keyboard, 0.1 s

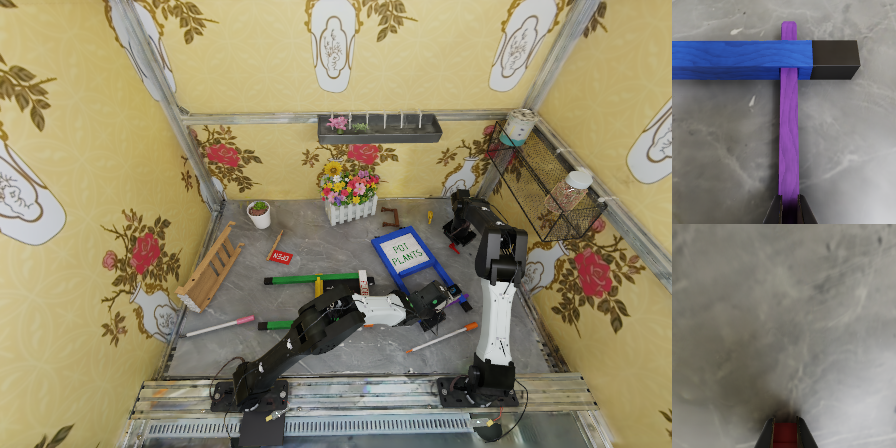R 453 874 649, 21 97 14, 55 0 -84, 13. L 313 868 378, 62 72 31, 39 6 -92, 11. Camera 889, -1 76 65, 100 1 0

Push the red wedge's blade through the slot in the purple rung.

R> a3 r4 s20 e2 x13 L> x11
